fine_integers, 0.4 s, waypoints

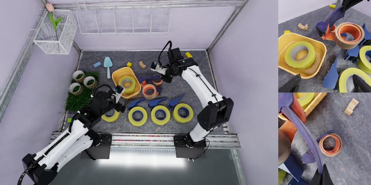R 387 -119 167, 24 36 -90, 92 -37 10, 3. L 242 111 180, 60 -57 -56, -67 -74 5, 91. Camera 0 0 851, 38 3 -93, 2 -100 -3
38699,-11937,16716,-23976,-16545,-6131,316,24195,11098,18023,23293,-8535,12158,9073

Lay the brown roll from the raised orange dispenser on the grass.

38411,-9156,17766,-24507,-16047,-7489,0,24802,7944,17725,22516,-8675,12828,9155
